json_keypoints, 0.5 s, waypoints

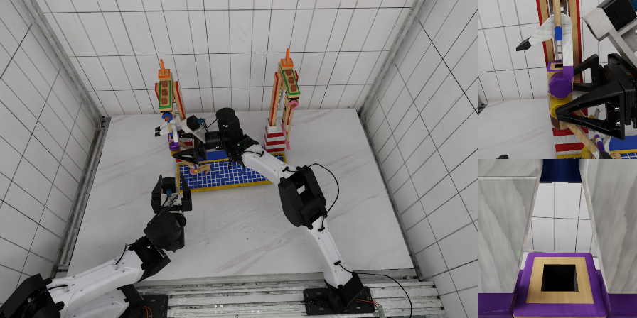R 437 174 212, -8 99 -9, 100 8 3, 77. L 300 171 242, 100 10 1, 10 -99 -10, 53. Camera -99 -2 933, 55 -2 -83, -4 -100 0
{"right": {"points": [446.7, 55.0, 223.1, 389.2, 170.2, 210.5, 485.7, 178.0, 213.4]}, "left": {"points": [180.1, 158.8, 240.7, 303.2, 134.3, 237.9, 295.9, 206.9, 245.5]}}

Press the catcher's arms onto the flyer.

{"right": {"points": [443.9, 55.7, 223.3, 389.8, 171.5, 211.3, 480.6, 178.4, 213.3]}, "left": {"points": [180.1, 158.9, 240.7, 303.2, 133.9, 237.8, 295.9, 207.4, 245.5]}}
